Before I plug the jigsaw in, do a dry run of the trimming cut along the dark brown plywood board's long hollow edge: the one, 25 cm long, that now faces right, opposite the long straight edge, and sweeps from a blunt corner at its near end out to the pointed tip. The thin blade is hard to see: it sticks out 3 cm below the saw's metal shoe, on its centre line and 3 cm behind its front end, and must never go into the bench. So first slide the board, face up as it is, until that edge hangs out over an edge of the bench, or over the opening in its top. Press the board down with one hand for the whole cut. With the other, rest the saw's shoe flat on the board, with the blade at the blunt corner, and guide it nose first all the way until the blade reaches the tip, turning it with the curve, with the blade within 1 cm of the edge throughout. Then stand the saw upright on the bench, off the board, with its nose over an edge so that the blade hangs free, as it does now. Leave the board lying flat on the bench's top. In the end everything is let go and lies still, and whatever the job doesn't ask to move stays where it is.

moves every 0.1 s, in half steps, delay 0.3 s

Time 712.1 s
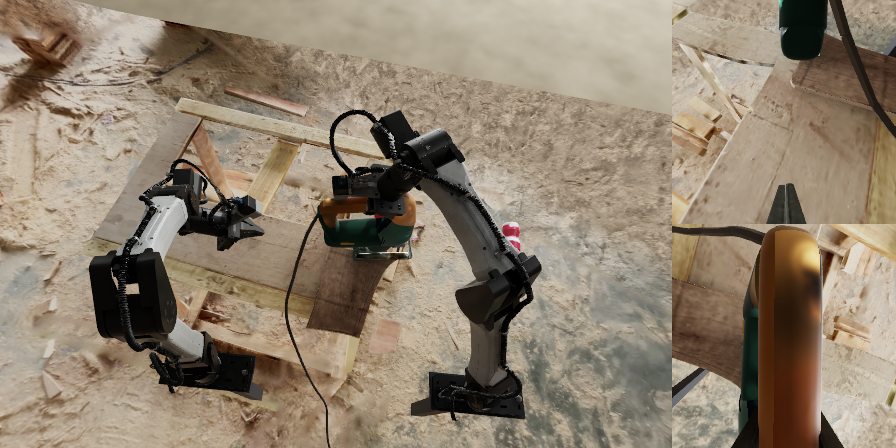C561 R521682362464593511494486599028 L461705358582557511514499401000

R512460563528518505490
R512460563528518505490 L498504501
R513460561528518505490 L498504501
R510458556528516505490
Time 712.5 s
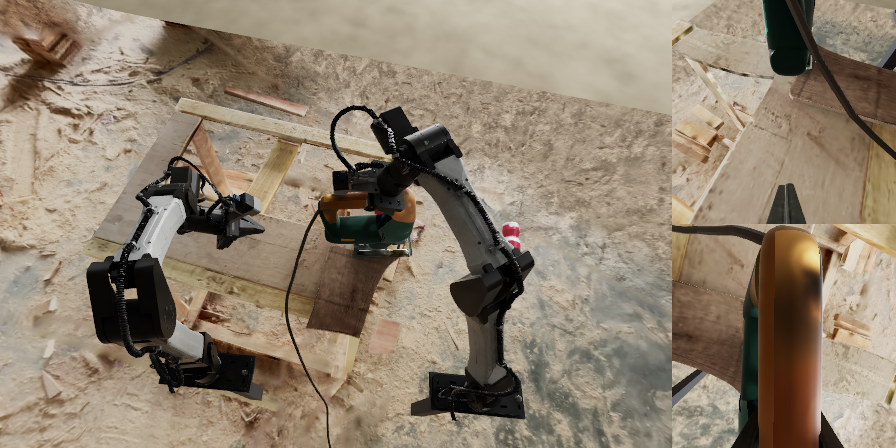C561 R521683364465593511496486599028 L462702357583554511514500401000

R507458552528516505490
R508456550528514505490
R508454548528514505490
R508454548528514505490
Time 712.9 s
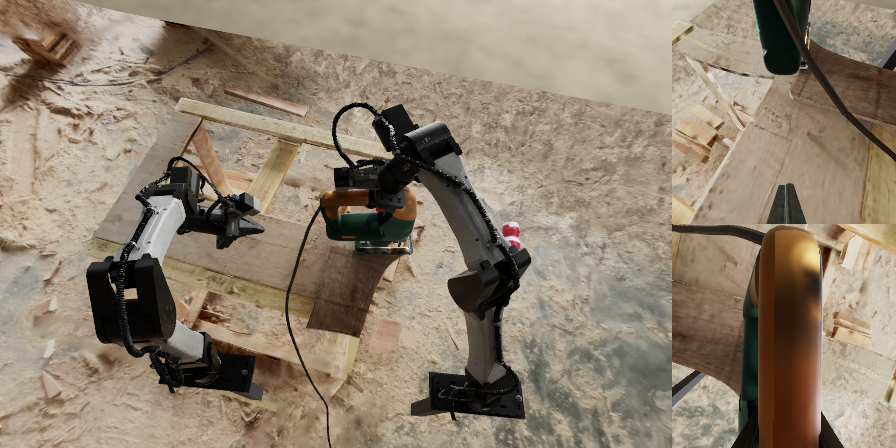C561 R522684366465593511497487599028 L462702357583554511514500401000

R506458547528514505490
R505466543524512504490
R502472538522508504490
R496472532521504506490
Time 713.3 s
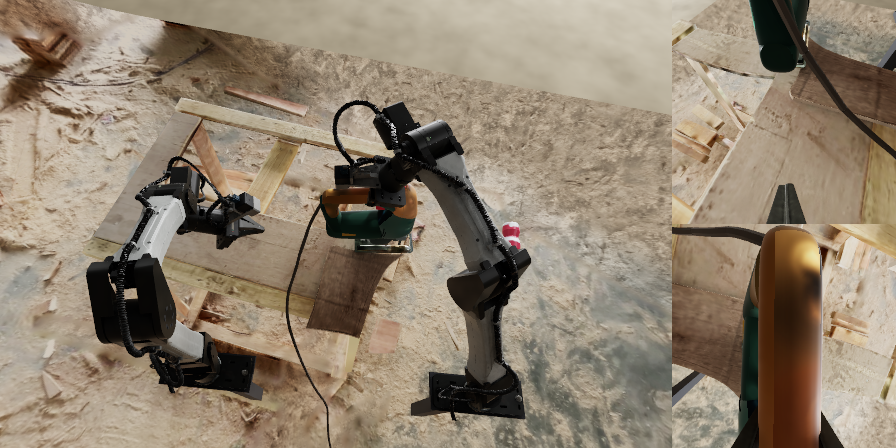C561 R522682367465593514499485599028 L462702357583554511514500401000

R490472524519500507490
R487474519516498508490
R486476513513498507490
R490478506511498507490
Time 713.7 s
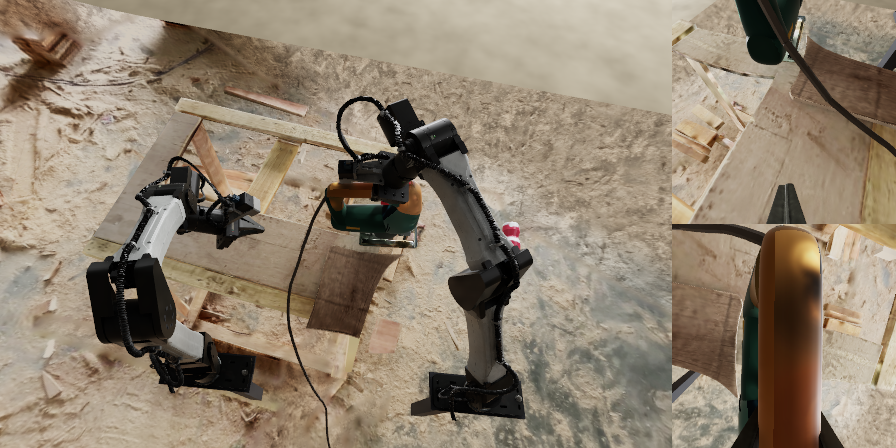C561 R524682370468593518503482598028 L462702357583554511514500401000

R494482500507498504490
R497484497505498503490
R498486493
R498486493
